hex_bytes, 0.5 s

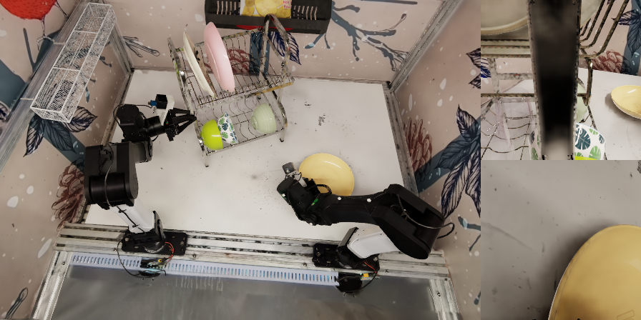R 228 922 402, 15 62 77, 84 -49 23, 20. L -144 736 545, 94 1 35, 35 -1 -94, 18. Camera 951, 1 88 47, 100 -1 0

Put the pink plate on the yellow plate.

86483962B866823811B3E800800800800800800FFF
